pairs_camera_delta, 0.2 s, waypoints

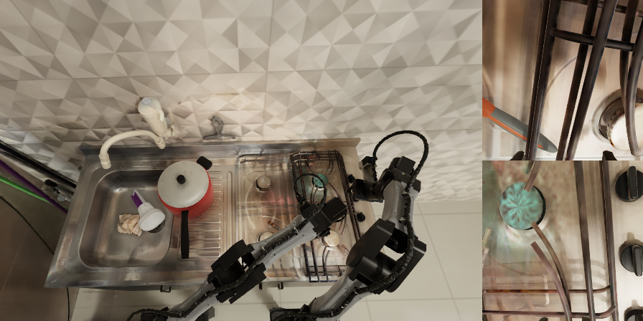R 397 110 894, -19 14 97, 97 17 16, 21. L 238 247 874, 19 38 90, 96 -28 -8, 47. Camera 1094, -3 -48 -88

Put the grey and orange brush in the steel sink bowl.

R: position x=+22 y=-2 z=-62 rotation rx=+2.0 ry=+16.7 rz=+5.1 grip=+1 | L: position x=-44 y=-21 z=-37 rotation rx=-5.4 ry=-14.4 rz=-18.8 grip=+1
